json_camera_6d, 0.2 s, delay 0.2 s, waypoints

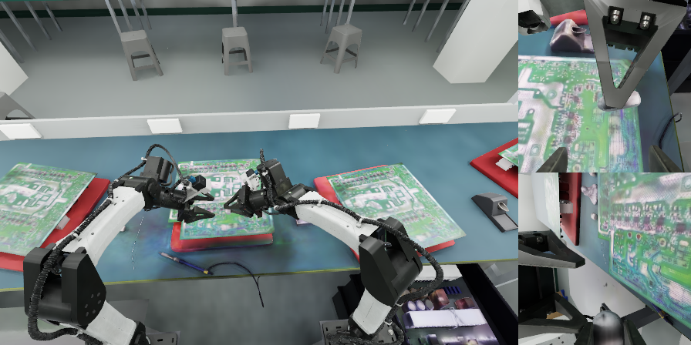R -91 107 735, -88 26 41, 48 51 71, 21. L -149 104 730, 84 26 47, 13 75 -65, 57. Camera 830, 0 -64 -77
{"right": {"position": [-0.091, 0.107, 0.735], "rotation": [0.024, -0.821, 0.571, 0.483, 0.509, 0.712], "gripper": 0.021}, "left": {"position": [-0.149, 0.104, 0.730], "rotation": [0.522, -0.606, -0.600, 0.131, 0.753, -0.645], "gripper": 0.057}}

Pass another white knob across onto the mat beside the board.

{"right": {"position": [-0.097, 0.099, 0.729], "rotation": [0.019, -0.823, 0.567, 0.451, 0.514, 0.730], "gripper": 0.000}, "left": {"position": [-0.138, 0.093, 0.714], "rotation": [0.495, -0.610, -0.618, 0.139, 0.758, -0.637], "gripper": 0.058}}
